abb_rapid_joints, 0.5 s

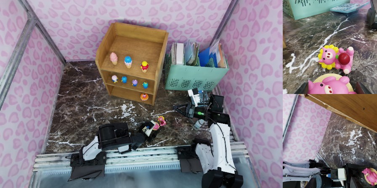R joints -15 46 38 -50 -72 4, 191 -193 238, 40 88 -26, 34 -41 -84, 43. L joints -78 126 29 79 -27 -9, 164 -89 24, 62 -73 -27, -76 -65 4, 59. Camera -110 2 972, 47 -2 -88, -6 -100 -1
T_ROB_R: MoveAbsJ [-15.2,46.2,37.9,-50.1,-72.1,3.5], vmax, fine, tool0;
T_ROB_R: g_MoveTo 42.5;
T_ROB_L: MoveAbsJ [-77.9,126.0,29.4,79.5,-26.6,-9.5], vmax, fine, tool0;
T_ROB_L: g_MoveTo 58.8;

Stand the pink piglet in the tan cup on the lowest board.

T_ROB_R: MoveAbsJ [-5.8,45.7,39.4,-53.9,-48.9,10.8], vmax, fine, tool0;
T_ROB_R: g_MoveTo 54.7;
T_ROB_L: MoveAbsJ [-78.6,119.3,25.9,73.8,-28.9,-10.4], vmax, fine, tool0;
T_ROB_L: g_MoveTo 17.4;
